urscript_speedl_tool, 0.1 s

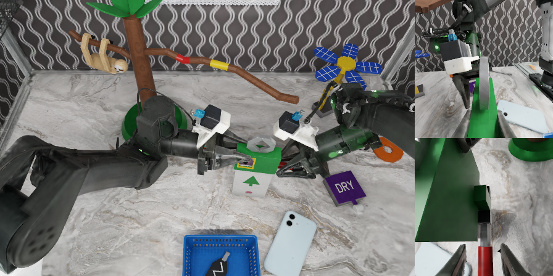R 166 598 343, -76 64 -5, 12 22 97, 41. L 79 531 336, 99 4 -13, -13 0 -99, 27. Camera 714, 1 82 57, 100 -1 0

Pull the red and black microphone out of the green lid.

speedl(in_tool([0.000, 0.000, 0.000, -0.01, 0.00, 0.04]), a=5) # right
rq_move(145) # right
speedl(in_tool([0.000, 0.000, 0.000, 0.00, 0.00, 0.00]), a=5) # left
rq_move(255) # left
